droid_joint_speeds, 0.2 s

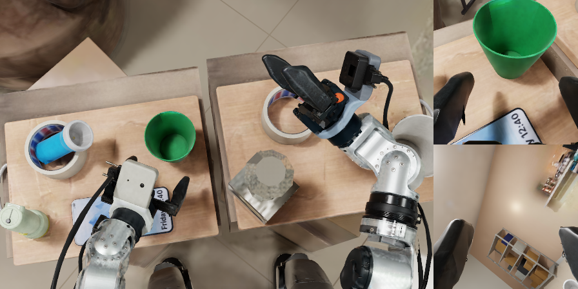R joints -38 -6 -35 31 51 59 50, 393 -84 279, 63 62 46, 54 8 -84, 75. L joints -8 24 -11 -14 -16 49 -14, 327 93 79, 74 -40 -54, -48 -88 0, 75. Camera 150 31 920, 24 -4 -97, -15 -99 0

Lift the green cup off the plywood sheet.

[0.00, 0.00, 0.00, 0.00, 0.00, 0.00, 0.00, 0.00, -0.02, 0.02, -0.01, 0.00, 0.00, 0.04, -0.02, 0.00]
